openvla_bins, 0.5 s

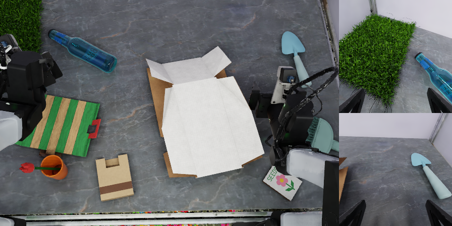R 275 -70 881, 3 -70 71, 100 3 -1, 93. L -357 -124 830, -36 -55 75, 90 -43 11, 93. Camera 850, 5 -36 -93

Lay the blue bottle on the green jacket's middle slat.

128 128 128 128 128 128 255 169 109 141 102 161 93 241
